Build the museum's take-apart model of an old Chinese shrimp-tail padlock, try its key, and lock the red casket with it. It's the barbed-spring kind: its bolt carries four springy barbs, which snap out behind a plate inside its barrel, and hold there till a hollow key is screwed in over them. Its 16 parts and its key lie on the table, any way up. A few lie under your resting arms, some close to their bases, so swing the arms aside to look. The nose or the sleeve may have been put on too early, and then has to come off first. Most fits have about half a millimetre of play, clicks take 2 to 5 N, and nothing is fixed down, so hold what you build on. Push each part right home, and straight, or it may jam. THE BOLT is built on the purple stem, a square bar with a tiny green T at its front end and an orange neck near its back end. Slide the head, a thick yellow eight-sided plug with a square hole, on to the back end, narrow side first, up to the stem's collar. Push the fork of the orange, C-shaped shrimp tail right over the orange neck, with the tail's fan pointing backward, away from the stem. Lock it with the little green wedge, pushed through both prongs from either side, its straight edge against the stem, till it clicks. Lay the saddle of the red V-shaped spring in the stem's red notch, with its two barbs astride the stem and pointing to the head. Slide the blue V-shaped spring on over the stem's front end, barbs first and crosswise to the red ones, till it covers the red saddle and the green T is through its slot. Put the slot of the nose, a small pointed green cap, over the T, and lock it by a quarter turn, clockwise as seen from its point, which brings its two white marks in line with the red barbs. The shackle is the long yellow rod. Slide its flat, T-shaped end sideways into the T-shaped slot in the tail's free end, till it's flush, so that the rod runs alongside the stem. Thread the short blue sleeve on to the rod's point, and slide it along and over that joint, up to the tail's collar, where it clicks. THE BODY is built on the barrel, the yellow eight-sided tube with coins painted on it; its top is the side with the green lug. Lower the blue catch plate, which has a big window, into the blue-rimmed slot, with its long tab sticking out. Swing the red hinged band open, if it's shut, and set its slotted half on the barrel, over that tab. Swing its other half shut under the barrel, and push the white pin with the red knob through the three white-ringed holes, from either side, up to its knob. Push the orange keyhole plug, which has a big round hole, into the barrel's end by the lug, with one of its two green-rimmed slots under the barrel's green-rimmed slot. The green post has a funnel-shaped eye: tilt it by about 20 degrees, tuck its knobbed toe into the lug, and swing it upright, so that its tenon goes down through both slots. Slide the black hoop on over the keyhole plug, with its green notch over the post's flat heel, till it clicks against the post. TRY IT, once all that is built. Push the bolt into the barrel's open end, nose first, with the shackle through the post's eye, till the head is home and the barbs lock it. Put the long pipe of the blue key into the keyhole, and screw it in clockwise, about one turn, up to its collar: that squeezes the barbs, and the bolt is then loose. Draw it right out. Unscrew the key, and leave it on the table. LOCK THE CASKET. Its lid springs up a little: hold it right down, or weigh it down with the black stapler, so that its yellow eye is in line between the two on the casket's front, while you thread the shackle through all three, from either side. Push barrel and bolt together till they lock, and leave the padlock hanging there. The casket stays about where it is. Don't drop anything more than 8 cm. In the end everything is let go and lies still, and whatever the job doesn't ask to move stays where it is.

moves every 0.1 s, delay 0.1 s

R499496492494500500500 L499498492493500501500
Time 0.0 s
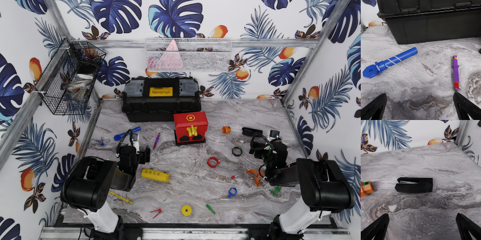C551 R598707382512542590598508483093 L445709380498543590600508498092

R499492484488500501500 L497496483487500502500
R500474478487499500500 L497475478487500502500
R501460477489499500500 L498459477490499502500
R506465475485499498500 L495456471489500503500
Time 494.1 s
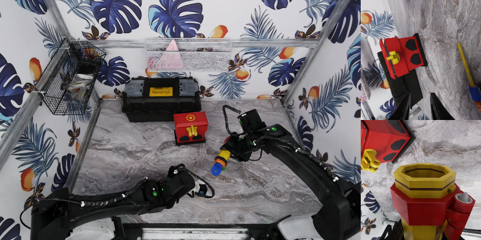C551 R544680354458587526572550452041 L502684339528548583476587457029

R487482501499499511490 L546441478537497491500
R486483500500498510490 L544453475530495490500
R487484500500498509490 L540469477522496491500
R488484501501498509490 L540478479516498491500
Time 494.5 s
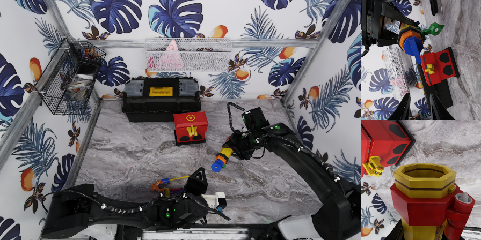C551 R545678355455585527568552448041 L518672329537517592476597492029

R489486501501498507490 L530483502510496491500
R492490500501498506490 L522486523506494492500
R494494500501498504490 L511486524504494492500
R497497500 L507488517502496493500
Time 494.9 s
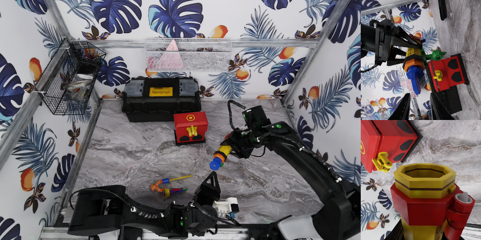C551 R542675355450583526565556449041 L527672329535507593476597502029

R499499501 L507489504502499494500
L508491501501500494500
L508492500501500495500
L508494501501500495500
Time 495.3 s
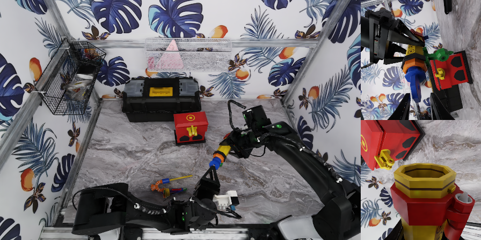C551 R542674355448581526565557450041 L527670332533505594478598502029

L506495501500500496500
L504497500
R501502500 L501498500
R501502500
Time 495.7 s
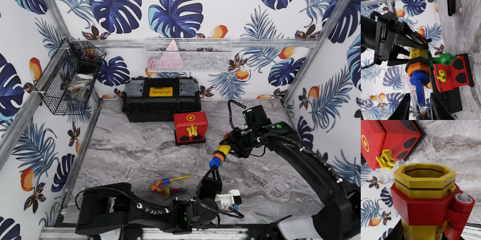C551 R542674355448581527565558450041 L528669332533504594481598503029

R501502500
R501502500
hold
hold
hold
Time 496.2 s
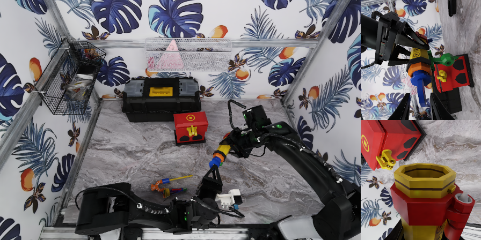C551 R541674355448581527565558450041 L528669332533503594482598503029

hold
hold
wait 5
L501500505498500495493
L501500510496501490493
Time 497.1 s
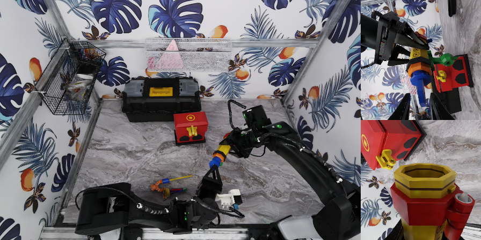C551 R542674355448581527565558450041 L528669332533504594483598502028

L502500509496501490500
L503500510498501493500
L505499509499501496500
L506499510
